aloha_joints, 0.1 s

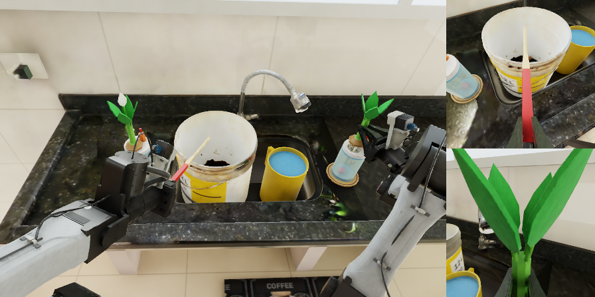R joints -43 129 57 87 -65 11, 441 -430 211, 91 39 11, 39 -92 6, 16. L joints -26 54 23 -3 0 0, 275 94 184, 74 -37 -56, -45 -89 -1, 10. Camera -120 6 702, 70 -6 -71, -4 -100 4
[-0.454, 0.941, 0.403, -0.055, 0.005, 0.005, 0.11, -0.745, 2.246, 1.000, 1.510, -1.137, 0.183, 0.17]

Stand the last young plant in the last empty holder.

[-0.454, 0.941, 0.403, -0.055, 0.005, 0.005, 0.00, -0.743, 2.301, 1.012, 1.512, -1.151, 0.205, 0.15]
